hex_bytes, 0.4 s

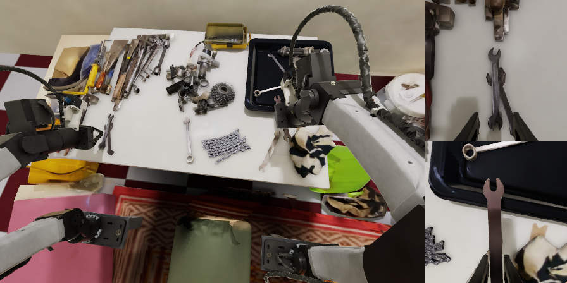R 180 531 248, -5 95 30, 100 2 9, 19. L -414 558 228, 7 87 48, 99 -1 -12, 39. Camera 618, -6 94 32, 100 6 0

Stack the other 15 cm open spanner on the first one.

34D7E675E6807B3C0EFFF800800800800800800963
